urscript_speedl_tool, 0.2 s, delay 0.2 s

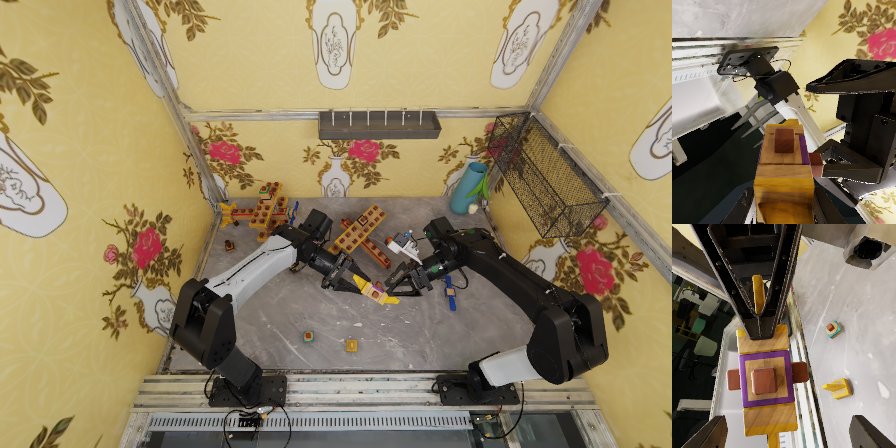R 129 643 333, -89 38 -27, 10 72 69, 69. L 55 629 334, 85 38 -37, 53 -61 60, 31. Camera 882, -1 76 65, 100 2 0

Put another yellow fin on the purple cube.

speedl(in_tool([0.156, -0.056, -0.118, -0.13, 0.32, -0.11]), a=5) # right
rq_move(56) # right
speedl(in_tool([-0.004, 0.001, -0.002, 0.01, -0.02, -0.05]), a=5) # left
rq_move(255) # left
